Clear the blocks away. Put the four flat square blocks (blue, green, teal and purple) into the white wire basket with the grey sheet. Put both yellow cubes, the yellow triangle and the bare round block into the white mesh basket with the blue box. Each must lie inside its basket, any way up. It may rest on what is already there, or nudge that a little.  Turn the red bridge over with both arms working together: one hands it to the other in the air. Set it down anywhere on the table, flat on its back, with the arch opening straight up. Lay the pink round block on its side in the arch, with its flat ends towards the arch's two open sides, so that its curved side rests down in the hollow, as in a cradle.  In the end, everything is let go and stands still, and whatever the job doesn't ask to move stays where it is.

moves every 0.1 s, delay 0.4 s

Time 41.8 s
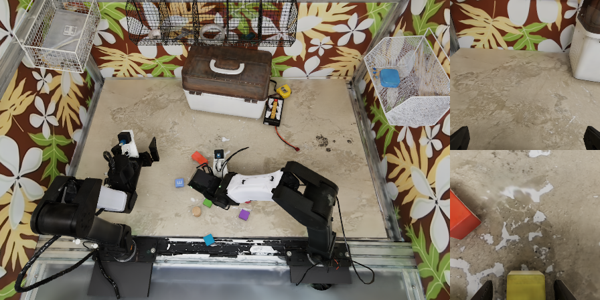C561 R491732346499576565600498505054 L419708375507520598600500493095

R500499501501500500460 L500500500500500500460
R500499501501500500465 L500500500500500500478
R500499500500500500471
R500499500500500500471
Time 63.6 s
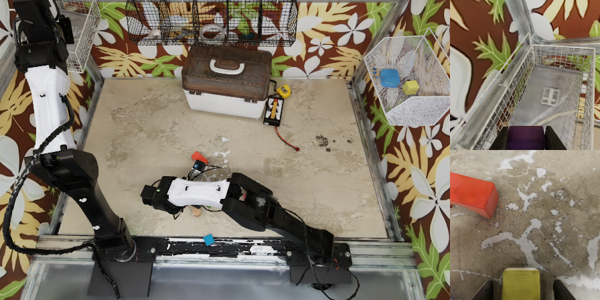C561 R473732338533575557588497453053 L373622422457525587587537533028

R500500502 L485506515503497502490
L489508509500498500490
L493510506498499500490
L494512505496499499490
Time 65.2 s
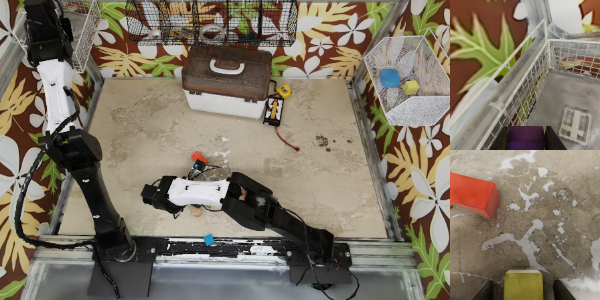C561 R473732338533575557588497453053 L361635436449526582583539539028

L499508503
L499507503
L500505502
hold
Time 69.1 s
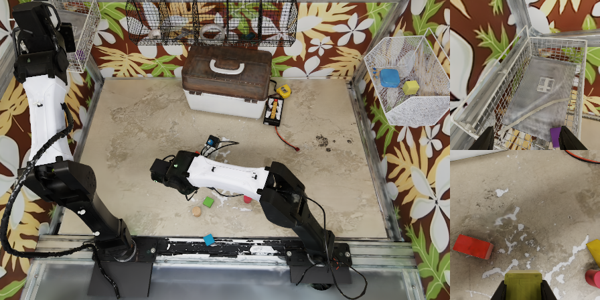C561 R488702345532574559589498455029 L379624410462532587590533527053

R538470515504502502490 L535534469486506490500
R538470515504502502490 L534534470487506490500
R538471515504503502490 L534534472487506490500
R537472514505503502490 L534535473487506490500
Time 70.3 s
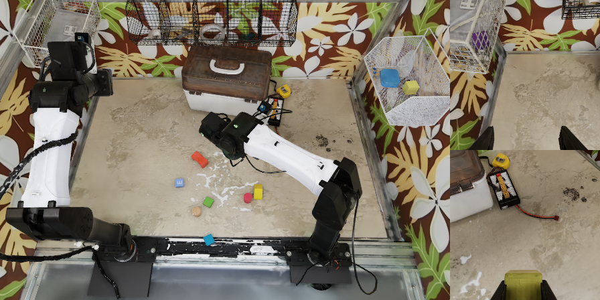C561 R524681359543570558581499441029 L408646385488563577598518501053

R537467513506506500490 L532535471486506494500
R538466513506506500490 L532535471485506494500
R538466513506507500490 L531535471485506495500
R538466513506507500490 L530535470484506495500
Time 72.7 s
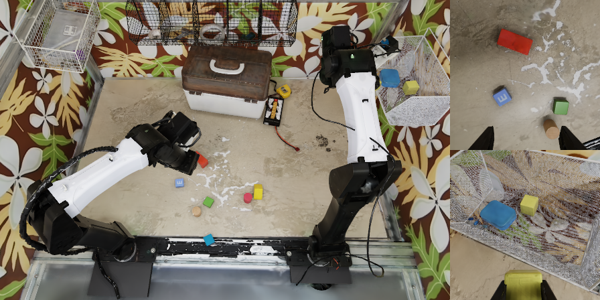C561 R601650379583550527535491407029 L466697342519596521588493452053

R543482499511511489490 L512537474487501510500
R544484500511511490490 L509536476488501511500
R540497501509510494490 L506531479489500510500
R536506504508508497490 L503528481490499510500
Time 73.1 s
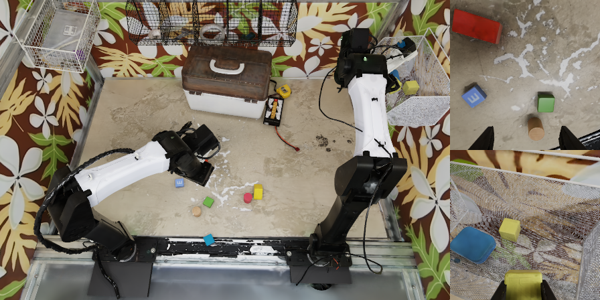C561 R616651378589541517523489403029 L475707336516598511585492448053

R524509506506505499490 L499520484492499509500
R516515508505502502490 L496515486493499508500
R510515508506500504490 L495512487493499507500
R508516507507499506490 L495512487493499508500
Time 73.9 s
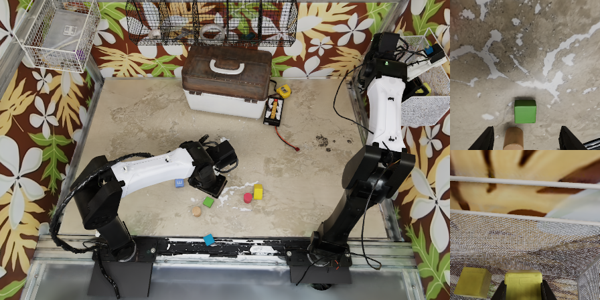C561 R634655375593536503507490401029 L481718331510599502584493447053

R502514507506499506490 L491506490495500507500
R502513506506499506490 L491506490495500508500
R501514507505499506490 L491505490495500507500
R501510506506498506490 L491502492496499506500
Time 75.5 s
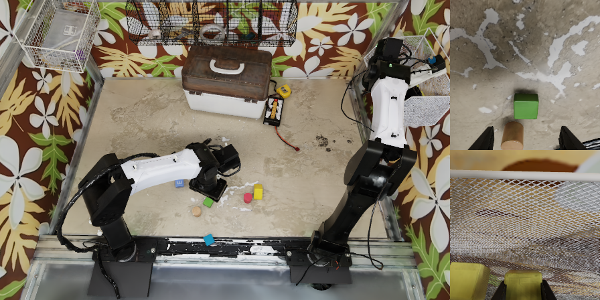C561 R636663377589546504507495400029 L480721328503600497585496448053

R500497498
R499497497
R499497497
R499497498
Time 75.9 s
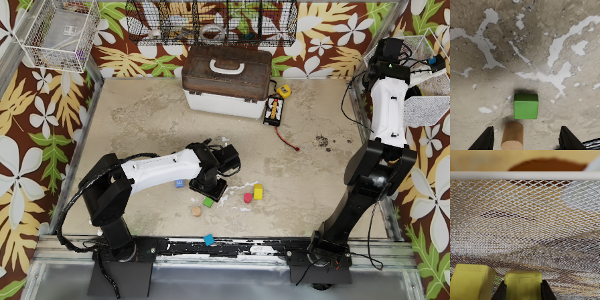C561 R636664378589546505508497400029 L480721328503600497585496448053

R499496498
R500495498
R500495498
R500495498
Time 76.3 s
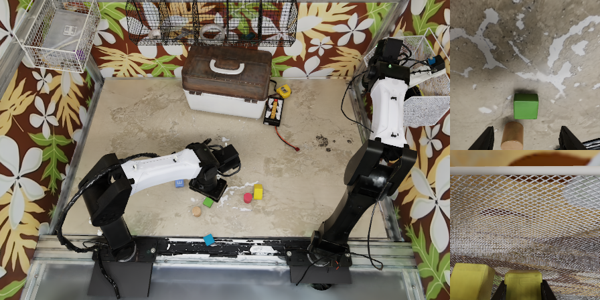C561 R636664378589546505508496400029 L480721328503600497585496448053

R500496499
hold
hold
R500499500499500500516 L500509500500501499500
R500500500499500500516 L500517500
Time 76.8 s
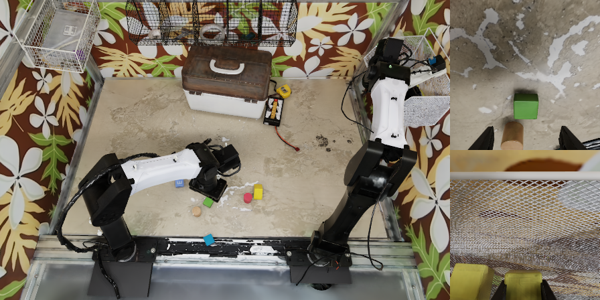C561 R636663377589546506508497400029 L480721328503600497585496448053

R500499500500500500514 L498518499
L496521497
L496520497
L496518498
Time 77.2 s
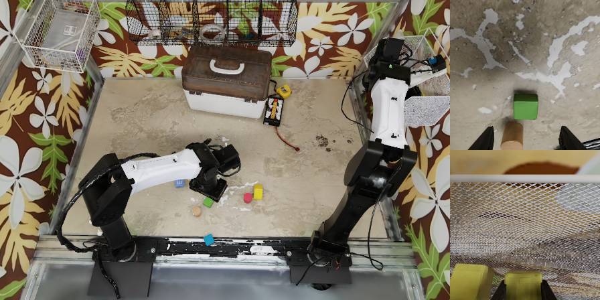C561 R636663377589546506508497400043 L480721328504600498585495448053

L496517498
L497515498
L496514498
L495512497
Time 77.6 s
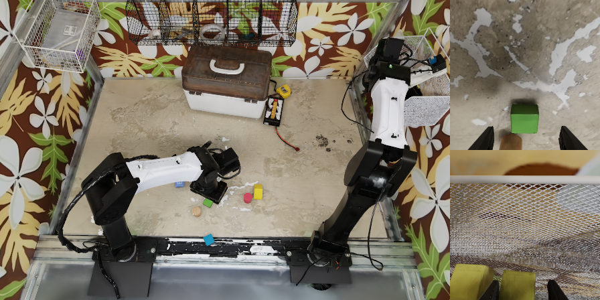C561 R636663377589546506508497400043 L480727328504600497585496448053

L495513497
L494513497
L494513497
L494510496
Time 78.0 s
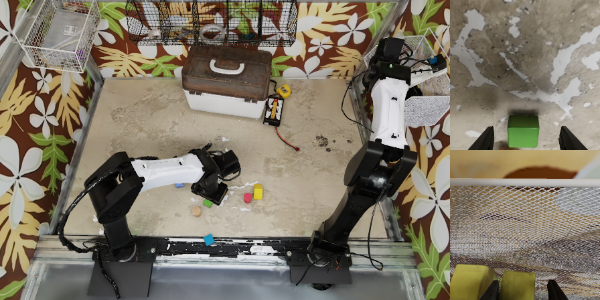C561 R636663377589546506508497400043 L481730328504600498585495448053

L494507497
L494505497
L494505496
L493505496
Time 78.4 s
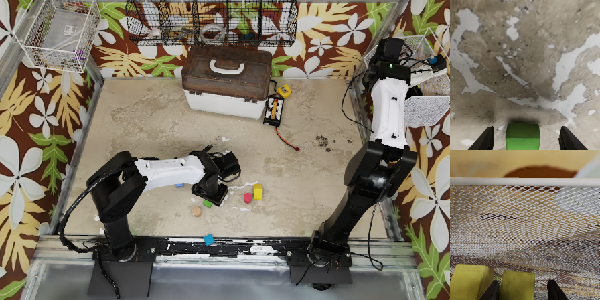C561 R636663377589546506508497400043 L481732328504600498585495447053

L494504497
L496503498
hold
hold
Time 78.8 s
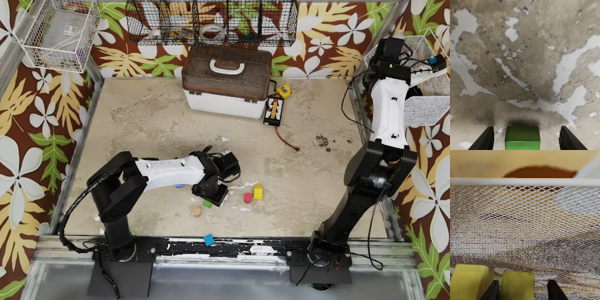C561 R636663377589546506508497400043 L480732328504600497585495447053

hold
hold
R495486500500500495509 L500499500500501500460
R490472500500499490509 L500499500500501500460
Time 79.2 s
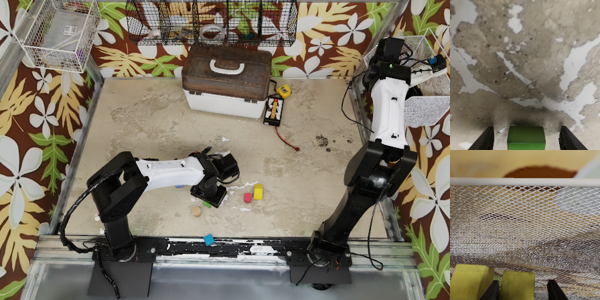C561 R636663377589546506508497400043 L479733327503600497585496447053

R487460499500499486505 L500500500500500500466
R476456499502496488500 L500499501500500500473
R467456499503494490500 L500499500500500500473
R464460499503494493500 L500499500500500500473
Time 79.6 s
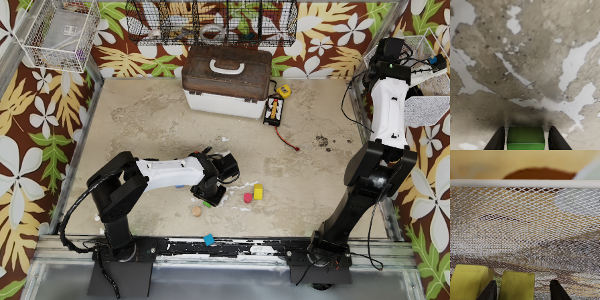C561 R636662377590544505507496400052 L480733328504600497584495446028

R460473499502492498500 L500485500502501499490
R458486499499490502500 L500470501503502498490
R456497498497489505500 L500456502504502497490
R454501499497489508500 L498445506506501494490
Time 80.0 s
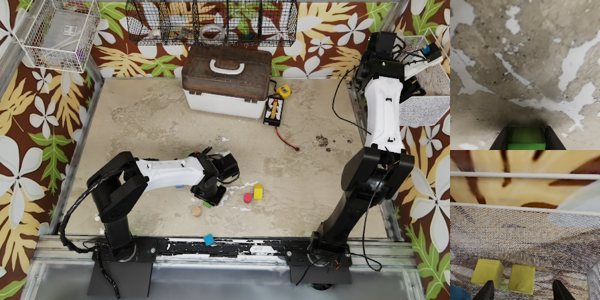C561 R628650379593535512514496401052 L480733328504600497584495446028

R453503500497488510500 L496441510507501493490
R452505500497488511500 L490444510507500494490
R452513499494487512500 L484448513507498495490
R452518498492487512500 L479451517508497495490
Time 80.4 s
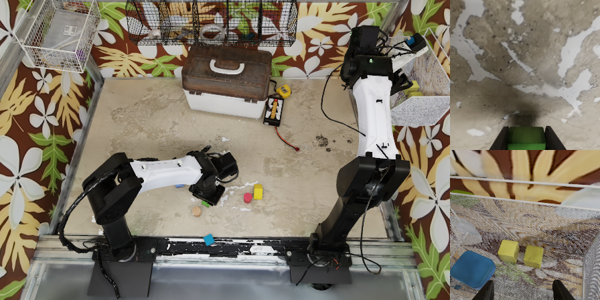C561 R614646380590537521525495403052 L479726327505600498583494445028

R453521497491487513500 L476452518509496495490
R454524494490487513500 L475453520510495495490
R454527492490487513500 L475454522511495495490
R456532488488487512500 L474456524511494495490
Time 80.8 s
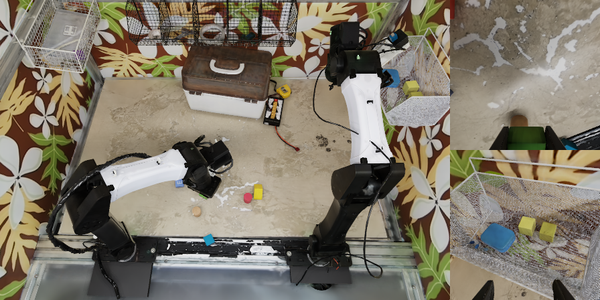C561 R600645380583545532537497407052 L476712330512599503584491446028

R459534483487487512500 L472458525512493495490
R463536478487487511500 L471459525513492495490
R465537477488487511500 L470459525513492495490
R466538476488486510500 L470459526514492496490
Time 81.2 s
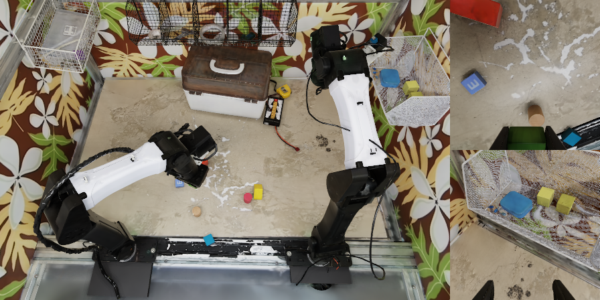C561 R586650379573556539550495414052 L468701336516598510587491451028

R466538478488486511500 L470458527514492496490
R466537481489486511500 L470459526515492497490
R465538482489486510500 L470458526515491498490
R464538482488485510500 L470458526516491498490
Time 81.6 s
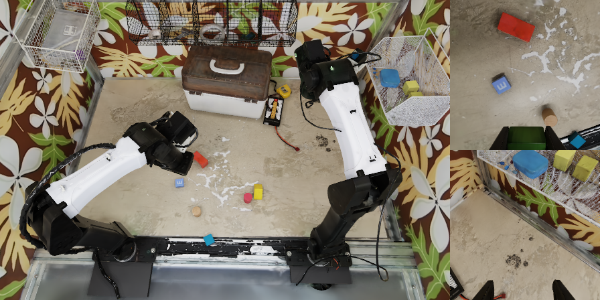C561 R576659372562567539561489422052 L459692343519596520591490459028

R464538481488485510500 L470457527516491498490
R465538480488485510500 L468457527516491499490
R465538479488485510500 L468456527516491500490
R465538478487485510500 L469456526517492500490
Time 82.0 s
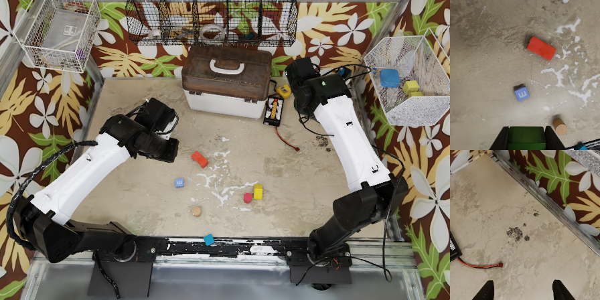C561 R567669365551577539571487431052 L450684350519593531594491467028

R465538479487485509500 L469456525517492501490
R465538478487485509500 L468456525517492501490
R465539477487485509500 L468454527518492502490
R465538476487485509500 L468454528518492502490
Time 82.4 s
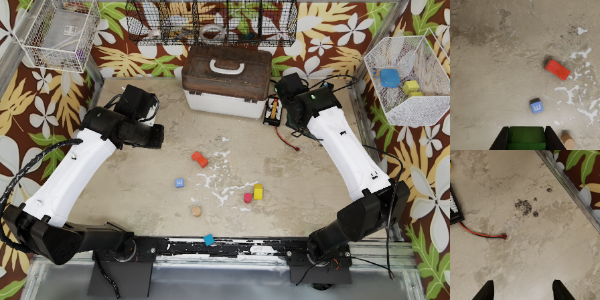C561 R558678358540584536581487443052 L441676358516589542597493477028

R466538476486486509500 L468454529518492503490
R466538476486486509500 L469455531518492503490
R466539475486486509500 L469455532518492504490
R466541474485486509500 L468455533518493505490
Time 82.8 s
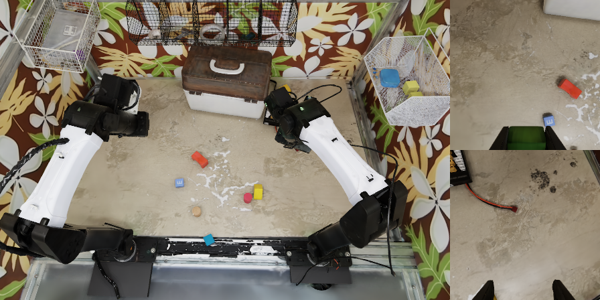C561 R550687353530590532588487454052 L432668363512585550599495484028

R467541474485486509500 L468453533518493505490
R467542474485487508500 L467452533518493506490
R468543475484487507500 L467451532519493506490
R469544475484488507500 L467451532519493507490
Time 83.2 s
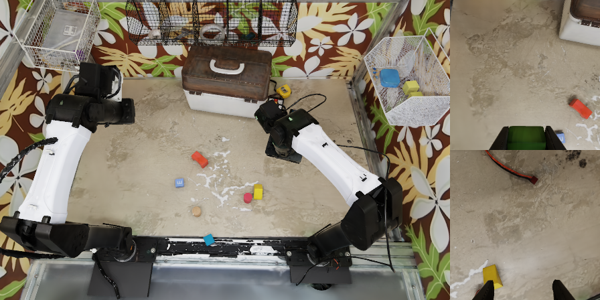C561 R540697346519595523594489469052 L422659371505580560600499493028

R473543476484489506500 L466451531519493507490
R476541476485490506500 L466449532519493508490
R479537479486491505500 L465449531519493508490
R482535480487492504500 L465448530519494509490
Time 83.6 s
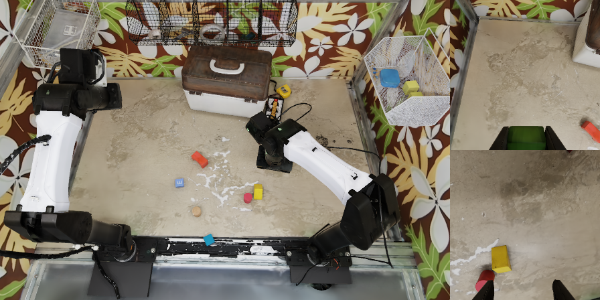C561 R532706341509598515598494481052 L413651378498574567600503500028

R485531482488494503500 L464448530519494509490
R488528481489495503500 L465448531519494510490
R492521484491496502500 L465449533520494510490
R495517485492496501500 L466450533520494510490
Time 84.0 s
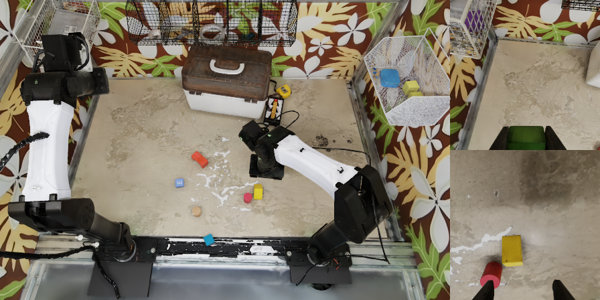C561 R527713337504600508599497488052 L405644386491568573600507506028

R497514486493497500500 L466451535521493510490
R499514486493497499500 L466451536522493510490
R500514486492497499500 L466452538523494511490
R500514486492498498500 L466453539524494511490
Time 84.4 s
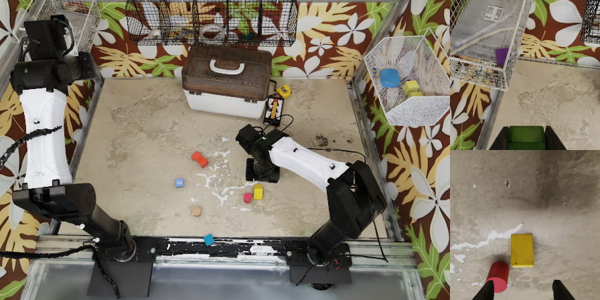C561 R524718336500600504600501491052 L394637395482559578598512513028

R501512488493498498500 L467453540526494511490
R501507491496499499500 L469452541527494511490
R501502495 L470452542528494511490
R501500498 L471451542529494511490
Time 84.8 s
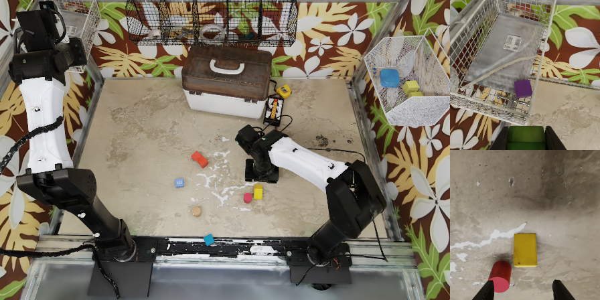C561 R523719335499600502600501492052 L387633405476551582597516518028

L471451542529494510490
L471450540530494510490
L471451538530494510490
L472453536529494510490
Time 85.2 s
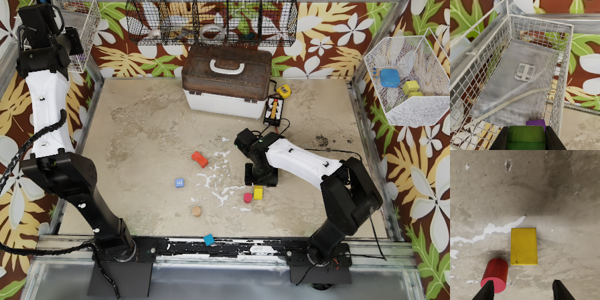C561 R523721333500600497600500493052 L379633420469537587595519525028

L472462531523494509490
L474470525518494507490
L481471513515495506490
L485477504510496504490
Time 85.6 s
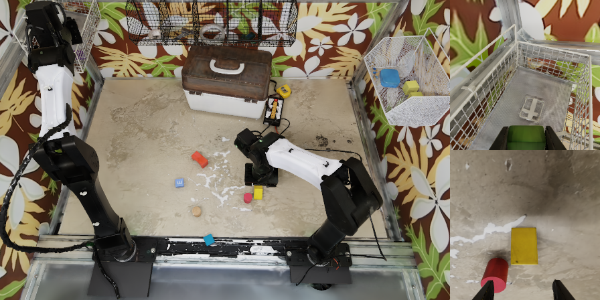C561 R523721332500600497600500493052 L372633435464523591593519532028

L489482499506496503490
L489487499504497502490
L489491498502497502490
L490494498501497501490
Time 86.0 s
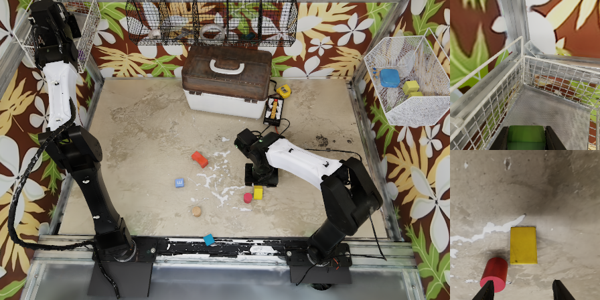C561 R523721332500600497600499493052 L366635443461517590591520536028

L491494498501497501490
L492492498502498501490
L493489497503498501490
L492486497504498502490
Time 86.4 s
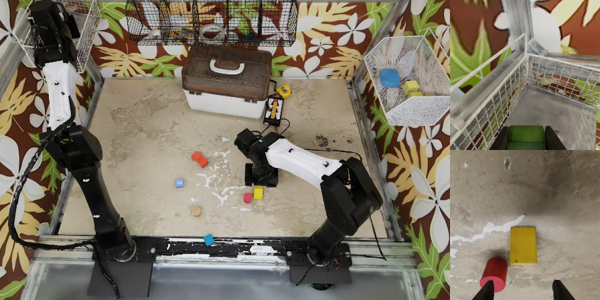C561 R523721332500600497600499493052 L364638443460520589591521537028

L492486498504498502490
L491487498504498502490
L492486499504498502490
L492486499505498502490
